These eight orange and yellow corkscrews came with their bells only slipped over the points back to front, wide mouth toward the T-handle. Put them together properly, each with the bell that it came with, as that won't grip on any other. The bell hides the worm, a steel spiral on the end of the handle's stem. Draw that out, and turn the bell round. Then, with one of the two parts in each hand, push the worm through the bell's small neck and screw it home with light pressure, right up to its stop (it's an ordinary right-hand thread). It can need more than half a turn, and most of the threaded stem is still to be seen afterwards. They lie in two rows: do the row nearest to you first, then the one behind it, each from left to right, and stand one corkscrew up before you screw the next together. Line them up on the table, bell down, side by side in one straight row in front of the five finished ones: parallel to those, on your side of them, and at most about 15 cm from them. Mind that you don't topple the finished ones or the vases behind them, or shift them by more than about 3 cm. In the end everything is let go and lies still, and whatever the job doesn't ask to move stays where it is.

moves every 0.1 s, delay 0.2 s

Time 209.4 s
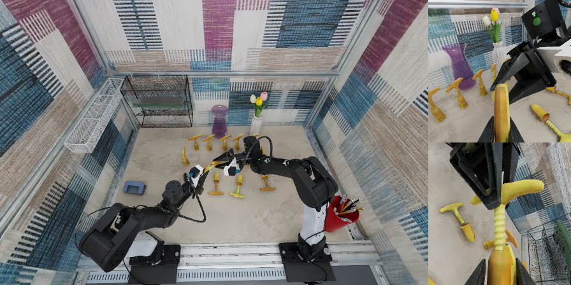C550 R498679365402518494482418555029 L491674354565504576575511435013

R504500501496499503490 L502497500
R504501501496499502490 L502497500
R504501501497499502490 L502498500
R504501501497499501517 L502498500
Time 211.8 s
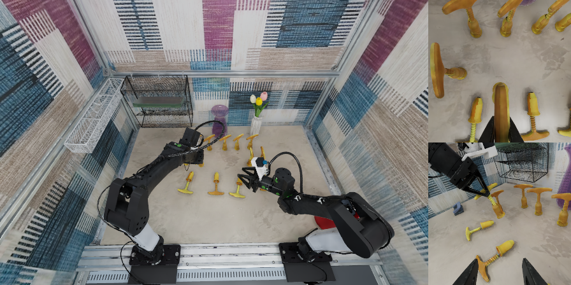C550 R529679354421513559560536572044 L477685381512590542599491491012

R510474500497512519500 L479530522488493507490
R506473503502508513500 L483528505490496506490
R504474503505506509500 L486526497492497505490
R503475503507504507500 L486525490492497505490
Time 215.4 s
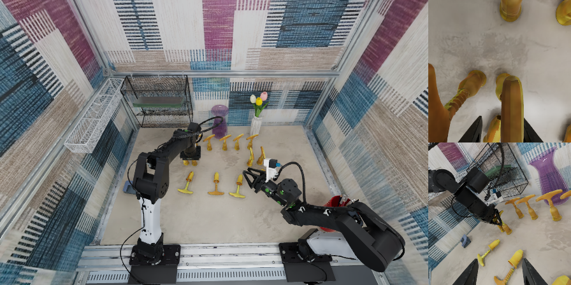C550 R533672353430501571559556558044 L469703388498598521600502501038

L503478504504500498500
L500472493500500499500
L501456490502499499500
L502443490505499498500
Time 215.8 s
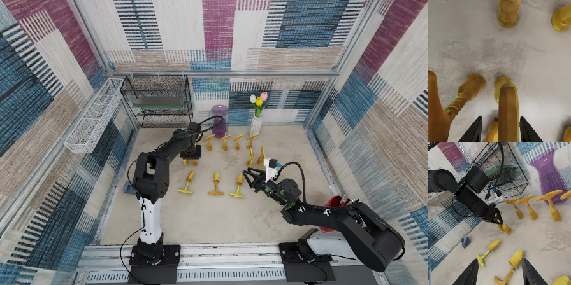C550 R533672353430501571559556558044 L470701389499597523600501501038

L503448474505502498500
L503459458504506498500
L500484444502511499500
L499504442501516499500
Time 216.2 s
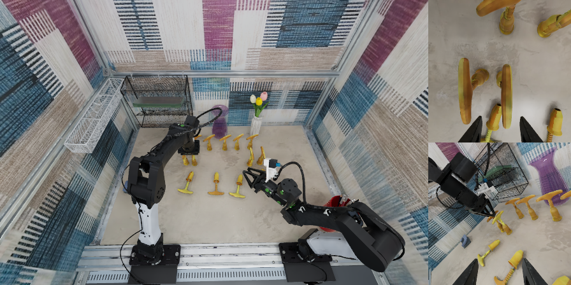C550 R533672353430501571559556558044 L469686384501596529600499501038

L495533447500517499500
L493552454500517499500
L492557460498513500500
L493551465496510501500
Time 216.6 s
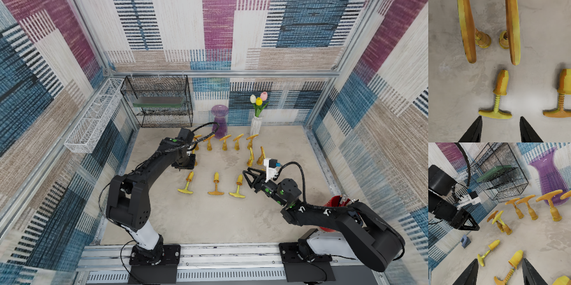C550 R533672353430501571559556558044 L465694362503597525599500488038

L498525485500506499500
L501507498503504498500
L503495507505503498500
L503495505504502498500
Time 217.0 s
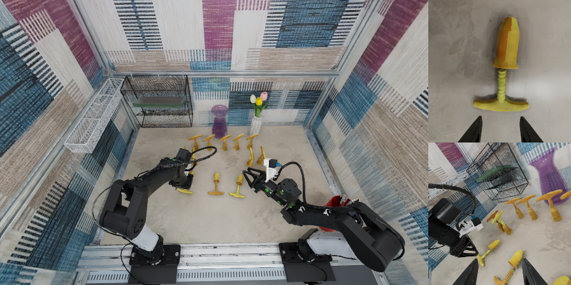C550 R533672353430501571559556558044 L462708352503598518598500481038

L502497502
L502497500
L501498499
hold
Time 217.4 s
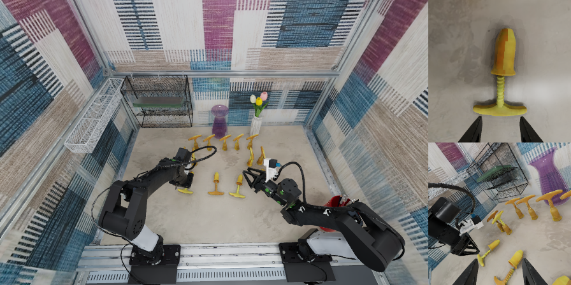C550 R533672353430501571559556558044 L463707354505598521598500480038

L500501498
L500502498
hold
hold
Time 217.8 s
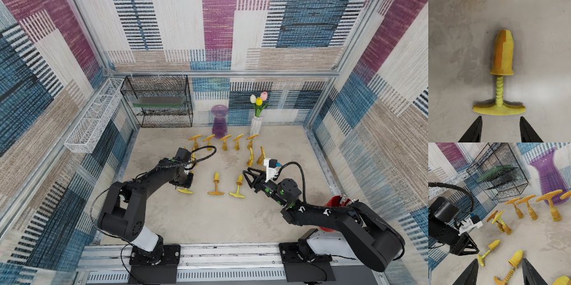C550 R533672353430501571559556558044 L463707354505598521598499479038

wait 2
L502514512508500499500
L504529524516501497500
L503533521513501498500
L502528518510501499500
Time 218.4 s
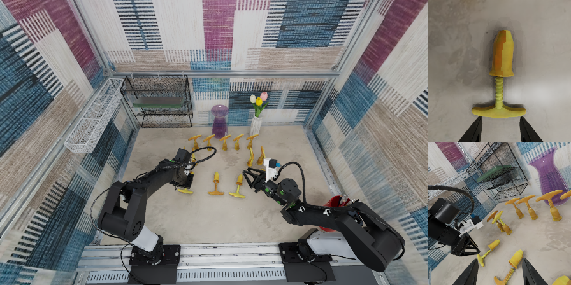C550 R533672353430501571559556558044 L463711354507597525598499479038

L502518518507500500500
L501516513504500500500
L500515508
L498515503500500501500
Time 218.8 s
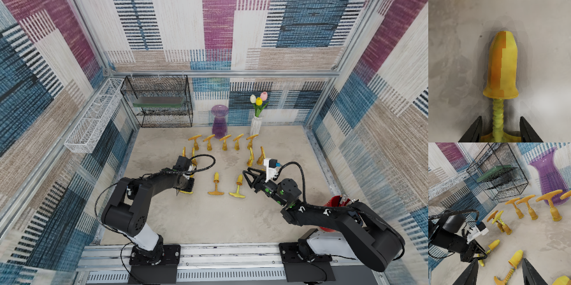C550 R533672353430501571559556558044 L464718357509595531597498478038

L498512501499500501462
L497512498498500502462
L497512496497500502484
L498512495497500502491
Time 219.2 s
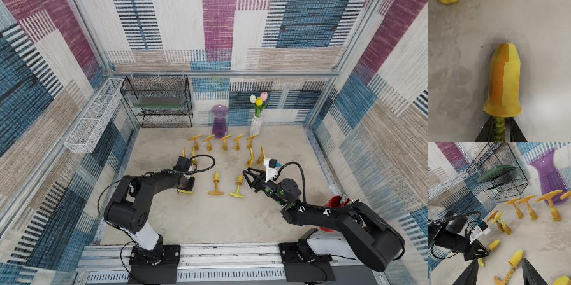C550 R533672353430501571559556558044 L464719359509594534598499478013

L498512495496500502491
L498512495496500502491
L498512495496500502491
L498512495497500502491
L498512495497500502491
L498512495496500501491
L498505496499500501491
L499498497502500501491
L498489496504500500491
L499481495507500499491
L497482488506499499491
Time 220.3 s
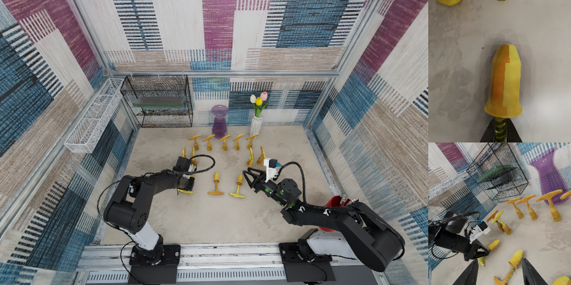C550 R533672353430501571559556558044 L463719358509593535598499478010

L496485482505499500491
L494494476501499501491
L495500473499500501491
L497507480496499501491
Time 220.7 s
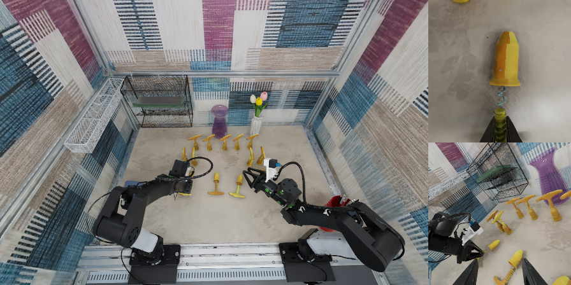C550 R533672353430501571559556558044 L462715353510592539597499478010

L498511487494499502491
L500512496493499502491
L500513498493499502491
L501507501496499501491
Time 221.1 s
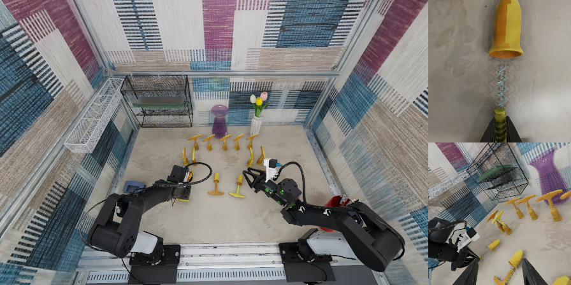C550 R533672353430501571559556558044 L460719347509594534597499477010

L500500500500500500491
hold
hold
hold
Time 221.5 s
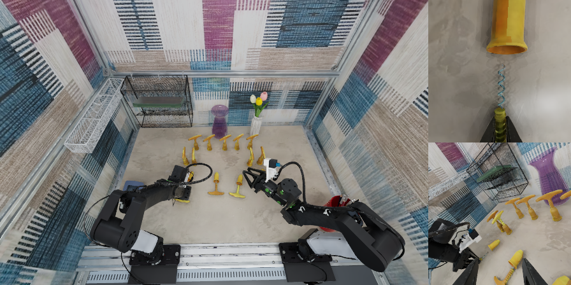C550 R533672353430501571559556558044 L460719347508594533597499477010

L496492486495500502491
L492484473491500503491
L494463479495492501491
L499444491502484499491
L516435513512475493491
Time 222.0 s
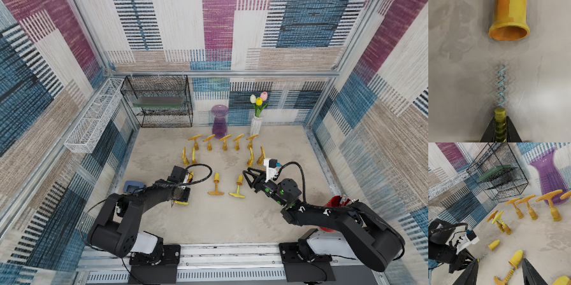C550 R533672353430501571559556558044 L459717343507595529598500478010

L530435526518468489491
L544447532520461483491
L551454537521456478491
L560456542522453469491
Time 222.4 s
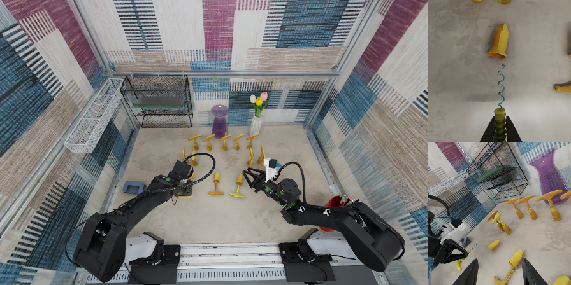C550 R533672353430501571559556558044 L468697347508589544600492498010

L566453548524451462491
L569448550524453455491
L571446550524455450491
L567450542520462451491
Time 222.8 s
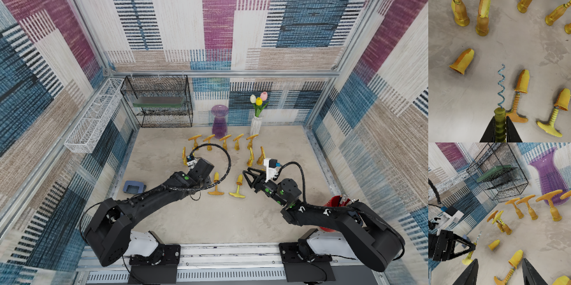C550 R533672353430501571559556558044 L490688356511578562588463531010

L565454535517468453491
L559461522513478461491
L554467513510485468491
L539475505507491478491
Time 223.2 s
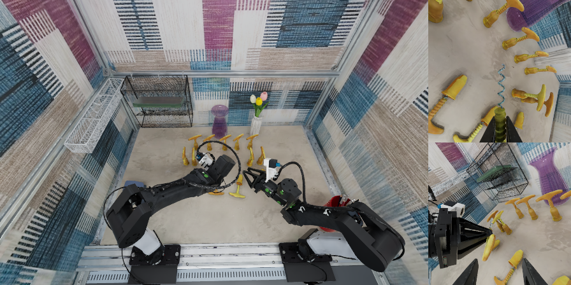C550 R533672353430501571559556558044 L511679365520562576554429545010

L528480501505495486491
L515484502504496491491
L510485504504497494491
L507487505504497495491
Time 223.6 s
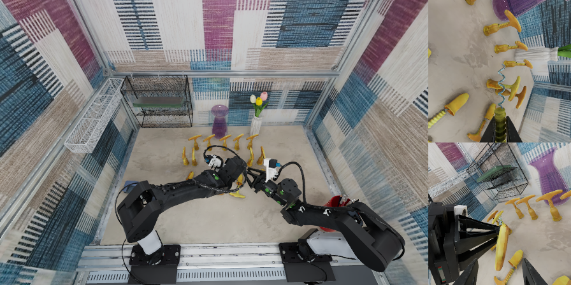C550 R533672353430501571559556558044 L520677364525557578542421545010

L506487506504497496491
L506488505504497496491
L506488505503497497491
L505489504503498497491
